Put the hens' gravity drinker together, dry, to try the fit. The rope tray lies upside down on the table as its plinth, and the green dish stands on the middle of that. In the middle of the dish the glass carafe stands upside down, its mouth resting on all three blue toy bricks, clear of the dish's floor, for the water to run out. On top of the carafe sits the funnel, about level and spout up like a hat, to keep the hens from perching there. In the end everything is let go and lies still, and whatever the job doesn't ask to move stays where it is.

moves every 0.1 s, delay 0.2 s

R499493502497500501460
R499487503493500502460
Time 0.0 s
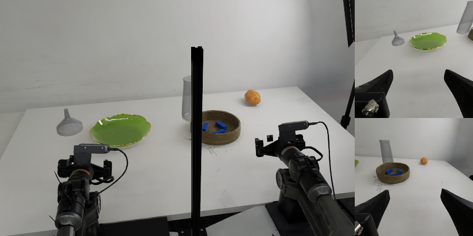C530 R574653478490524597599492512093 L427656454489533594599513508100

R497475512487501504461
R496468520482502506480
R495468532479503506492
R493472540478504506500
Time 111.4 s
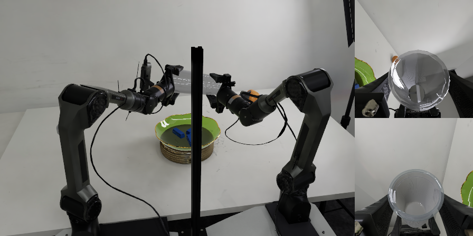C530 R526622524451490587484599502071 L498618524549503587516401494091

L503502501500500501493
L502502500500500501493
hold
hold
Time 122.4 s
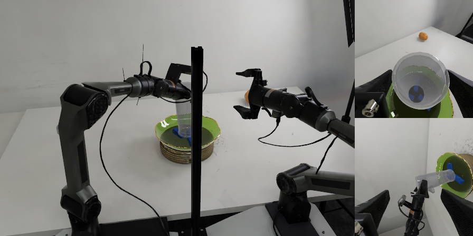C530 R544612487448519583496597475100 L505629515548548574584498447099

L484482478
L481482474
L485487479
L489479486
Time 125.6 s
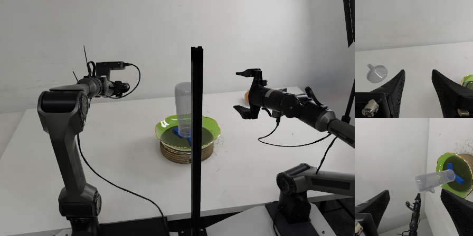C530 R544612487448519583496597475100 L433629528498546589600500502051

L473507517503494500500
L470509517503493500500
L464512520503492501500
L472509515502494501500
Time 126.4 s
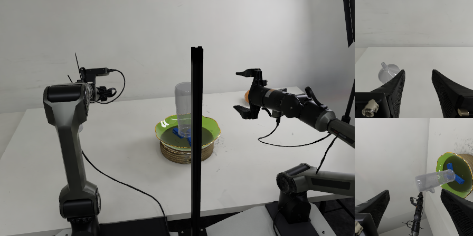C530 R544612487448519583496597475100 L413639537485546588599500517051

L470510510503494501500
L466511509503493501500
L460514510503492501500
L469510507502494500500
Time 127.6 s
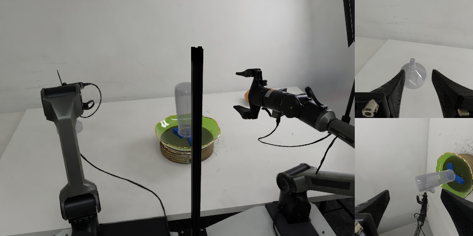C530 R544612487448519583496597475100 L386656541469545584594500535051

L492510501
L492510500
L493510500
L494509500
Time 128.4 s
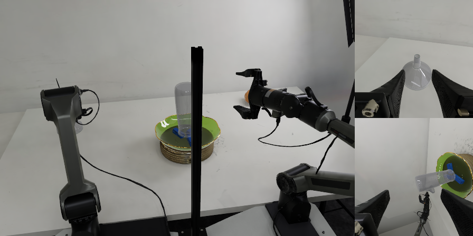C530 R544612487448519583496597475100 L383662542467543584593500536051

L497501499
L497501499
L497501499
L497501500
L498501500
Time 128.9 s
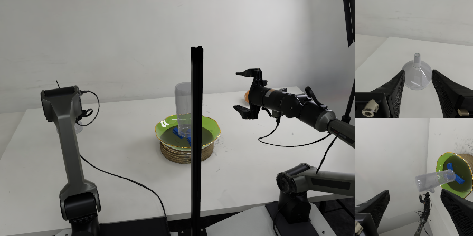C530 R544612487448519583495597475100 L382662542467543584593500537051

hold
hold
hold
hold
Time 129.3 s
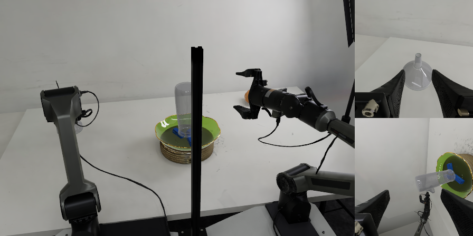C530 R544612487448519583495597475100 L382662542467542584593500537051

L497501509
L494502519
L492503524
L493504523
L494505519
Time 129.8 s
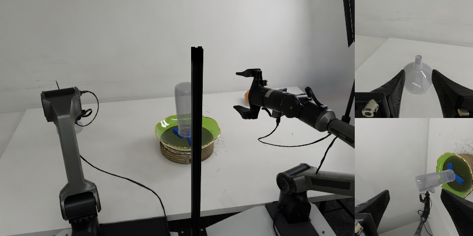C530 R544612487448519583496597475100 L380663546467542585593500537051

L496505515
L497503513
L497502511
L498501510
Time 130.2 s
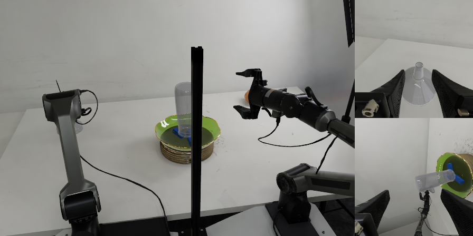C530 R544612487448519583495597475100 L378666552467542584593500537051

L498501509
L498501509
L499501508
L499500505
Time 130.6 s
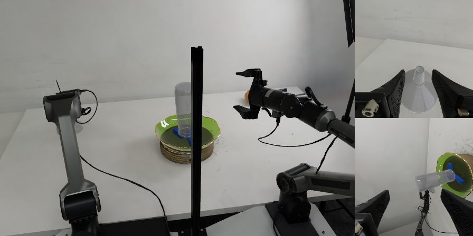C530 R544612487448519583495597475100 L377667555467542584593500537051

L500499503
L501498502
L501497502
L501498502
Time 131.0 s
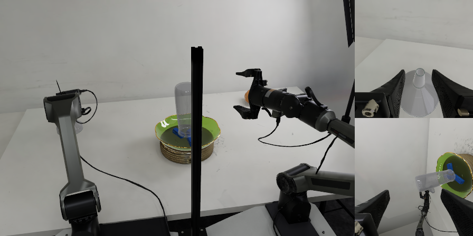C530 R544612487448519583495597475100 L377667556467542584593500537051

L501498502
L501498501
hold
hold
hold
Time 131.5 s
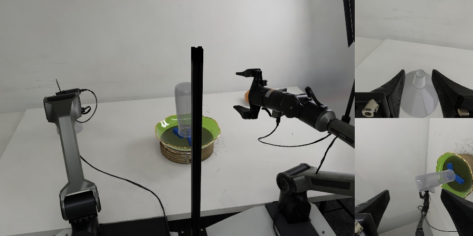C530 R544612487448519583495597475100 L377667556467543584593500537051

hold
L500499500500500500473
L500499500500500500473
L500499500500500500487
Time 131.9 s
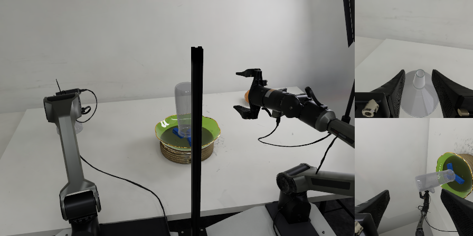C530 R544612487448519583495597475100 L377667556467543584593500537038

hold
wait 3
L500499500500500500492
L500499500500500501492
L500500500500500500495
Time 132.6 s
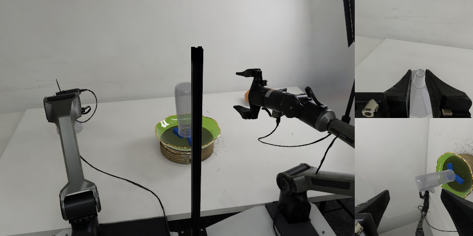C530 R544612487448519583495597475100 L377667556467543584593500537021

L500500500500500500495
hold
L500500500500500501488
hold
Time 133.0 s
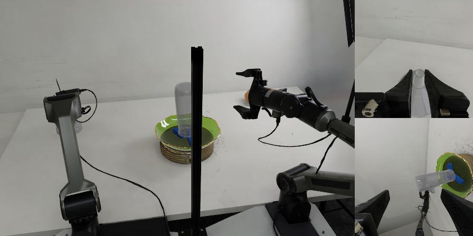C530 R544612487448519583495597475100 L376667556466543584593500537021

hold
hold
hold
hold
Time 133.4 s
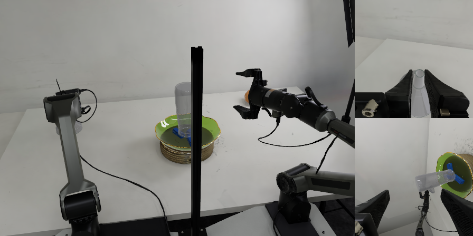C530 R544612487448519583495597475100 L376667556466543584593500538021

hold
L500489500
L500478500
L501457499
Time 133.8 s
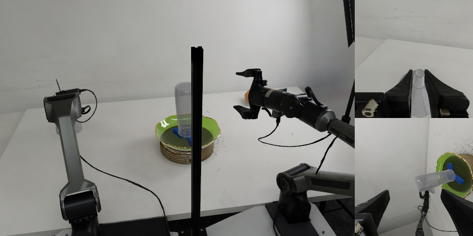C530 R544612487448519583495597475100 L376667556466543583593501537021

L501438500
L507431501502501499490
L512433501501502499490
L522443503500504499490
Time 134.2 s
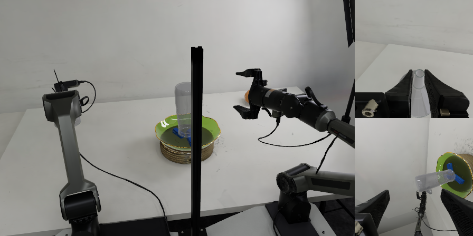C530 R544612487448519583495597475100 L377652556466543584593501537021

L532451505500505499490
L539462506499507500490
L541470507500507499490
L539476507500507499490
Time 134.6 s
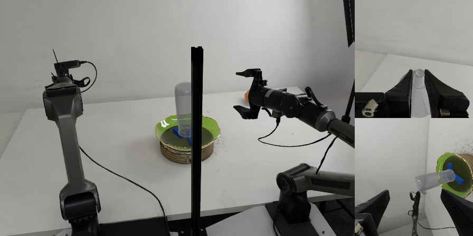C530 R544612487448519583495597475100 L386634559472543586595500531021

L539479505500507500490
L541479504500507500490
L543478503500507499490
L530483502501505500490
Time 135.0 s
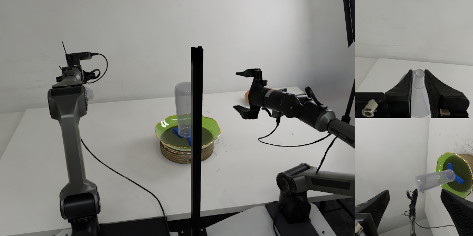C530 R544612487448519583495597475100 L397629561478543587597500524021

L529483500501505500490
L533481499501506500490
L539479499500507500490
L530481499501505500490
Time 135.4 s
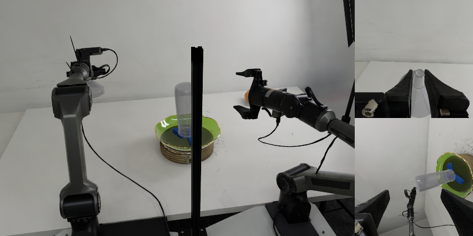C530 R544612487448519583495597475100 L408625562484544589598500517021

L531482497501505500490
L533482496500506500490
L539479496500507499490
L529482496501505500490
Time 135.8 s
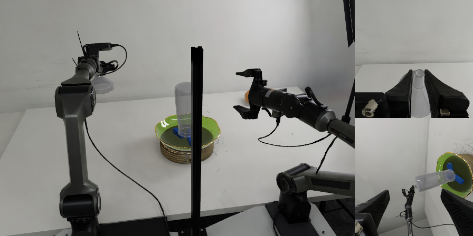C530 R544612487448519583495597475100 L419621562491544590599500510021

L530482494501505500490
L533482493501506500490
L540480492500507500490
L529483494501505500490
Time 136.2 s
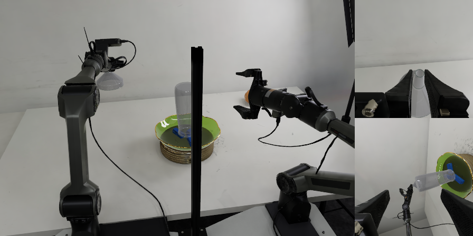C530 R544612487448519583495597475100 L430617561497544590600500503021

L529482492501505500490
L531481490501505499490
L537479488500507499490
L528482490500505499490
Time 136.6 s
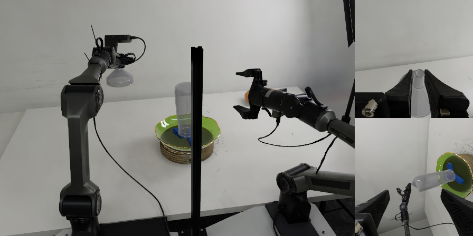C530 R544612487448519583495597475100 L442612559504544590600500495021

L528483489501505500490
L531482487501506500490
L537480485500507500490
L527483488500505500490
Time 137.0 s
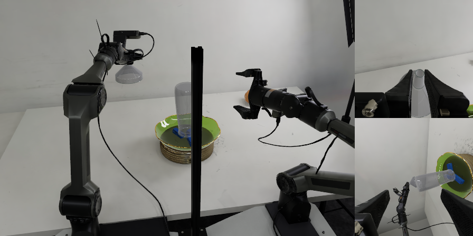C530 R544612487448519583495597475100 L451609557510543590599500489021

L526483486501505500490
L529483484501505500490
L535480481500507499490
L526484485500505499490
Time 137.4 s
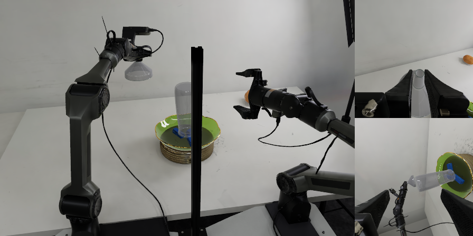C530 R544612487448519583495597475100 L461604553516543589598500482021

L525484484500505499490
L527483481500505500490
L533480477500507500490
L524483482501505499490
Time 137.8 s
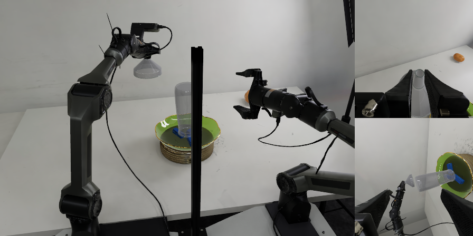C530 R544612487448519583495597475100 L473600548523544587597500474021

L523483481501505499490
L525483479501505499490
L531482475500507500490
L522484481500505500490
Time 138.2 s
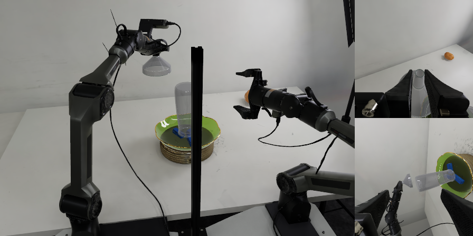C530 R544612487448519583495597475100 L480596543529543585595500468021

L520484479500505499490
L522483476500505499490
L528481471500507500490
L521484478500505500490
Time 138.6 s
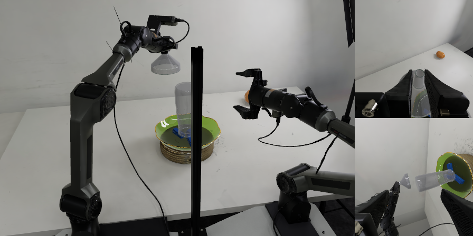C530 R544612487448519583495597475100 L489592537535544583592499462021

L519485477500505499490
L520486474500505499490
L523485470500506499490
L523493469500506499490
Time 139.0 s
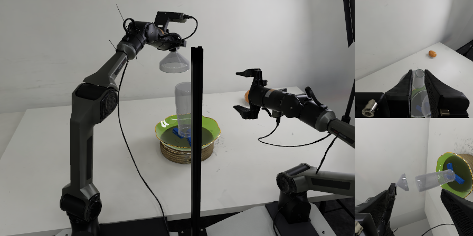C530 R544612487448519583495597475100 L498588529541544580589499454021

L519501472500506499490
L513504480500504499490
L508509489
L504511495
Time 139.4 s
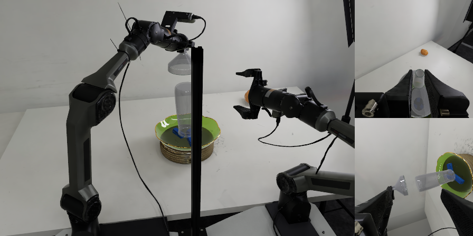C530 R544612487448519583495597475100 L505588520547544576585499448021

L502511497
L502509498
L501506498
L501503498
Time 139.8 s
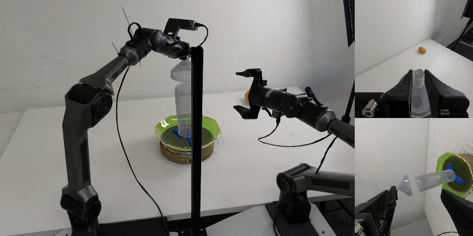C530 R544612487448519583495597475100 L506594519548545575585499447021

L501503497
L501503497502500499490
L501503498
hold
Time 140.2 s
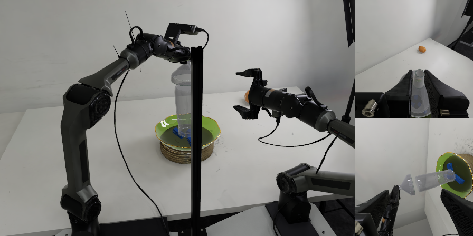C530 R544612487448519583495597475100 L507596518548545575585499447021

L500498499
L500496498
L500495498
L500495498
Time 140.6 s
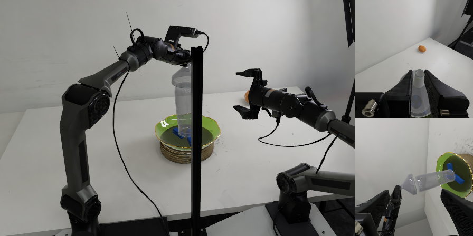C530 R544612487448519583495597475100 L507598518548544576585499447021

L500496499
L500497499
L500498500
hold
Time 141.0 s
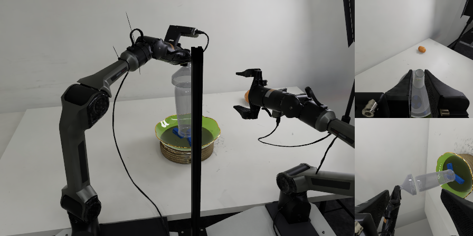C530 R544612487448519583495597475100 L507597518549543576584499446021

hold
hold
L500502499
L499504498
